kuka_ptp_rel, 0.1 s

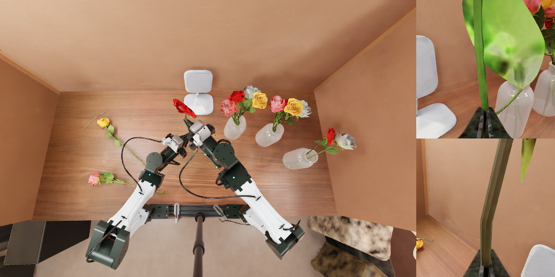R joints 40 79 72 6 -4 -9, 350 43 427, 73 68 -1, 67 -73 14, 5. L joints -21 74 30 43 23 -5, 343 41 277, 72 -69 -2, -69 -72 6, 5. Camera 149 -7 998, 24 -4 -97, 1 -100 4

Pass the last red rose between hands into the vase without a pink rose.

R: PTP_REL {A1 -0.02, A2 0.00, A3 0.37, A4 -0.70, A5 0.02, A6 -0.33}
R: GRIP(0.0)
L: PTP_REL {A1 -0.04, A2 -0.02, A3 0.06, A4 -0.18, A5 -0.22, A6 -0.14}
L: GRIP(0.0)
